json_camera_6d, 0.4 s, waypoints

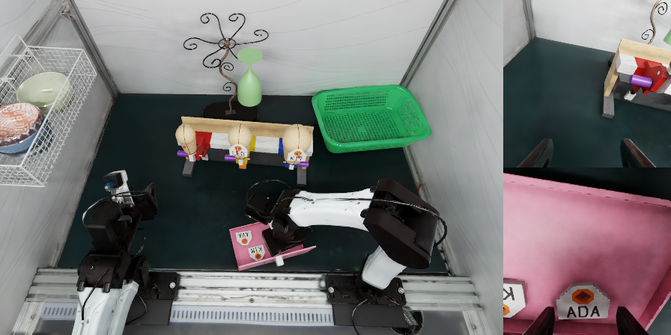R 88 229 847, 3 56 83, 92 -33 19, 56. L -300 59 787, 2 -63 78, 98 -14 -13, 61. Camera 861, 0 -54 -84
{"right": {"position": [0.088, 0.229, 0.847], "rotation": [-0.385, -0.756, 0.530, 0.922, -0.335, 0.192], "gripper": 0.056}, "left": {"position": [-0.300, 0.059, 0.787], "rotation": [-0.189, -0.763, -0.618, 0.982, -0.137, -0.132], "gripper": 0.061}}

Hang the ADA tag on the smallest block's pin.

{"right": {"position": [0.086, 0.234, 0.855], "rotation": [-0.383, -0.743, 0.548, 0.922, -0.347, 0.173], "gripper": 0.056}, "left": {"position": [-0.300, 0.059, 0.787], "rotation": [-0.189, -0.763, -0.618, 0.982, -0.137, -0.132], "gripper": 0.062}}
